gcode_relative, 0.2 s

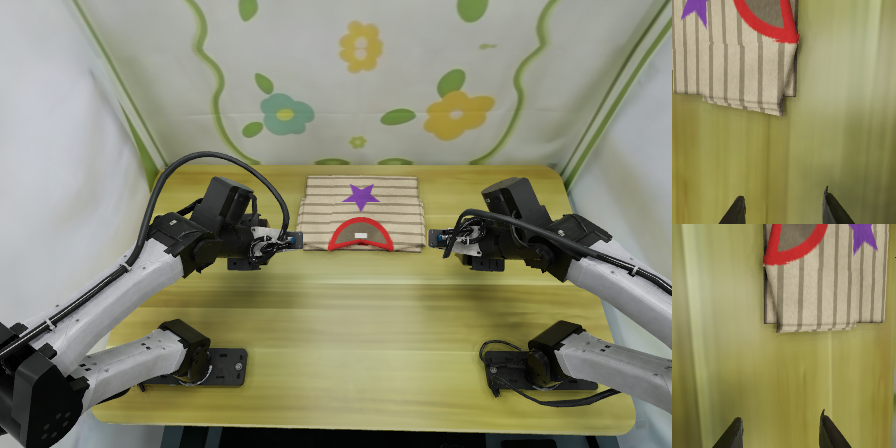R 215 -186 119, 44 33 -84, 89 -5 45, 40. L 214 191 117, 41 -34 -85, -90 -3 -42, 39. Camera -165 33 837, 51 3 -86, 2 -100 -2

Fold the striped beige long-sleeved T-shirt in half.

T1 G91 G1 X0.4 Y-8.2 Z13.9 A0.3 B2.4 C-0.3 S39.7
T2 G91 G1 X0.8 Y8.6 Z13.4 A-0.2 B2.2 C-0.1 S39.9
